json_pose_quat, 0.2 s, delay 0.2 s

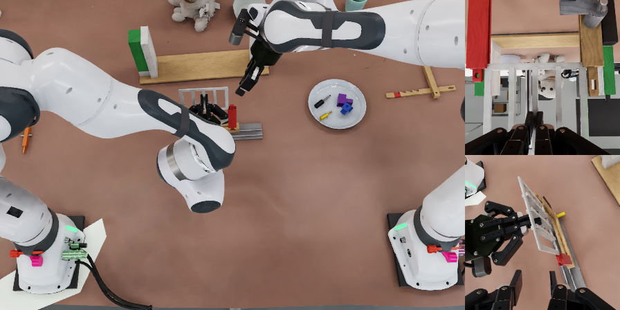R 337 -24 265, -22 44 -87, 91 -22 -34, 37. L 333 81 209, 97 5 -26, -5 100 0, 7. Camera -298 -1 1232, 41 1 -91, -1 -100 -1
{"right": {"position": [0.337, -0.024, 0.265], "rotation": [0.249, -0.781, -0.572, -0.042], "gripper": 0.037}, "left": {"position": [0.333, 0.081, 0.209], "rotation": [0.609, -0.017, 0.793, 0.016], "gripper": 0.007}}

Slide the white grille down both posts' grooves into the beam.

{"right": {"rotation": [0.249, -0.781, -0.571, -0.042]}, "left": {"position": [0.332, 0.081, 0.190], "rotation": [0.610, -0.018, 0.792, 0.015], "gripper": 0.000}}
